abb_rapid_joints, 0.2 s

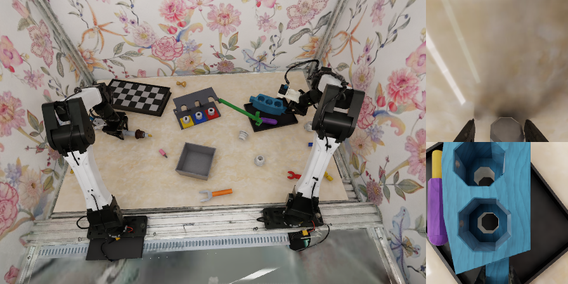R joints -20 127 98 -53 -30 -83, 451 -381 54, 28 44 -85, 89 -46 6, 18. L joints 9 125 92 -59 6 -67, 398 348 19, -1 -11 -99, 97 -23 1, 46. Camera -183 -39 834, 53 0 -85, -5 -100 -3
T_ROB_R: MoveAbsJ [-20.5,127.3,97.8,-53.1,-30.2,-83.0], vmax, fine, tool0;
T_ROB_R: g_MoveTo 17.8;
T_ROB_L: MoveAbsJ [9.4,125.1,91.8,-58.6,6.2,-67.3], vmax, fine, tool0;
T_ROB_L: g_MoveTo 46.3;

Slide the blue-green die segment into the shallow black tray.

T_ROB_R: MoveAbsJ [-20.4,131.9,97.9,-53.0,-30.3,-83.4], vmax, fine, tool0;
T_ROB_R: g_MoveTo 0.0;
T_ROB_L: MoveAbsJ [9.6,126.7,93.4,-58.7,6.6,-67.6], vmax, fine, tool0;
T_ROB_L: g_MoveTo 46.9;
